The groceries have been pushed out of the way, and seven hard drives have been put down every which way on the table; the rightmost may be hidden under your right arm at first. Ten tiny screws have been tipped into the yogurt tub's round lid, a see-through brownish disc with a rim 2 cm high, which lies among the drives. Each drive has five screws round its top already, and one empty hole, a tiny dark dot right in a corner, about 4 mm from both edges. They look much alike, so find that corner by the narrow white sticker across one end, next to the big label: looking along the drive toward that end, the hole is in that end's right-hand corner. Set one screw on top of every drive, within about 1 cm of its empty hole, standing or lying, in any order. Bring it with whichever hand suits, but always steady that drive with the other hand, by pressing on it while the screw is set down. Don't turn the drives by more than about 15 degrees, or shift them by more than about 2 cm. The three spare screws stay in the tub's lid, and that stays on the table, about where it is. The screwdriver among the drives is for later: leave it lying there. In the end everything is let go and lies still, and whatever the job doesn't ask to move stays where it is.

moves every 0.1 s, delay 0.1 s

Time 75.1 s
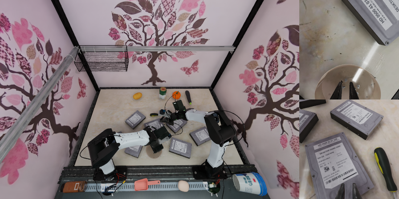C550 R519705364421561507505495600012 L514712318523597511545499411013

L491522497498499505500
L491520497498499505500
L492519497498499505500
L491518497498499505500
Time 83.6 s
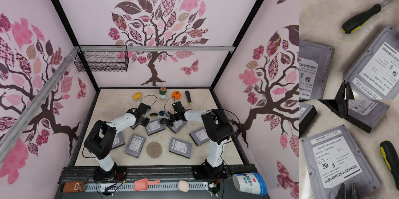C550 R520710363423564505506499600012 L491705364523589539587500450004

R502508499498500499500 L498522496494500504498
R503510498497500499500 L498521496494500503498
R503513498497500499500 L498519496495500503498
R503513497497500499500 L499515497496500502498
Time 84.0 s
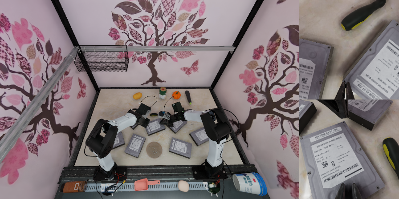C550 R520712363423564503505501600012 L490708363521591536587500450004

R503513497497500498500 L499514497496500502498
R503513498498501497500 L499514497496500502498
R503513498498501497500 L499513497496500502498
R504513498498501497500 L499512497497500502498
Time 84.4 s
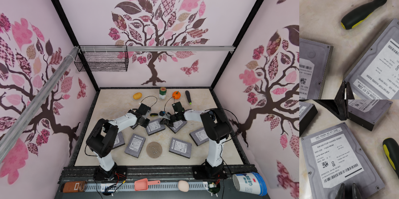C550 R520712363422563503505502600012 L490709363521591536587500450004

R504513498498501497500 L499512497497500502498
R504513498498501497500 L499510498497500502498
R504513498498501497500 L499506498
R504513498498501497500 L500503499
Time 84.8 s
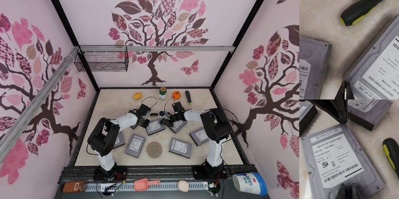C550 R520712363422563503505502600012 L490711363519592534587500450004

R504513498498501497500
R504513498498501497500
R503513498498501497500 L499500500500500500514
R503513498498501497500 L499500500500500500509
R504513498498501497500 L500500499500500500506
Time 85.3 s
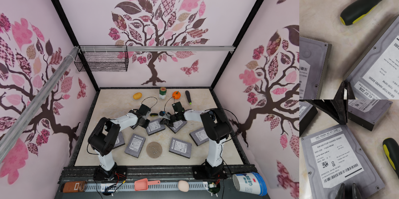C550 R520712363422563503505502600012 L490712363519592534587500450010

R504513498498501497500
R504513498498501497500
R503513498498501497500
R504513498498501497500
R504513498498501497500
R504513498498501497500
R503513498498501497500
R503513498498501497500
R503506499500501497500
R503499501502501498500
R503484503506501500500 L500494501501500499500
R503469505510501502500 L501487502503500498500
R514455503513501502500 L504473500506503497500
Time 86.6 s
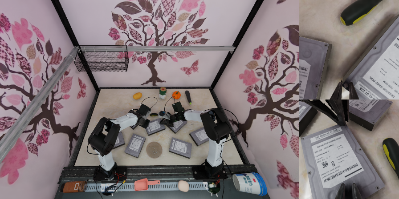C550 R520711363422563503505501600012 L490712363519592534587500450013

R525445499515501503500 L508459497510507495500
R548458487511502500500 L515454483511519498500
R565478474506503496500 L520458467510530501500
R573498456500502494500 L525479444506546509500
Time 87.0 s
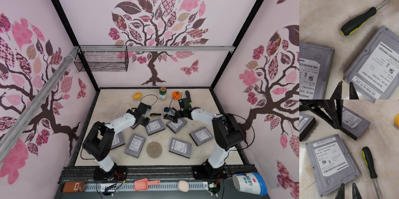C550 R528695366421559516509485598012 L492700362525588541583503444013

R574507444496501494500 L526498428502557514500
R567509432495501496500 L525510421500564517500
R560508424496500498500 L524512420500568517500
R547510416496501501500 L521515424499568515500
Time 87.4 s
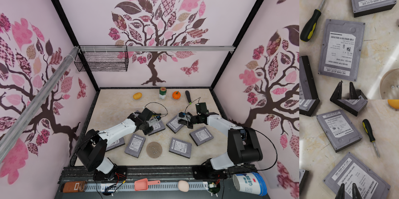C550 R554695353427565524516483597012 L502698343533590529542513410013

R536512414496501503500 L518517426498567514500
R520517422493501505500 L512520438496556512500
R508520432490500507500 L508524448493547511500
R497519450487498508500 L502525466492531510500
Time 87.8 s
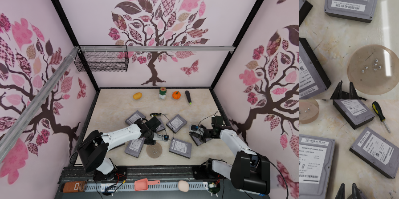C550 R569699333431566529523482596012 L509702323532595507481514403013

R492517462486498509500 L500522478492519508500
R491511474487498508500 L500514486494511505500
R491509479489499508500 L501509490495507503500
R492505483491500507500 L502503492496505501500
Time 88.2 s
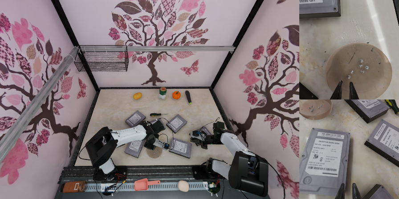C550 R569703325428566523522491597012 L509710317523597497462506408013

R492503484493500506500 L502501493496504500500
R493500486494500506500 L502499493496503500500
R493500486494500506500 L502499493496503500500
R493500486494500506500 L502499493496502500500
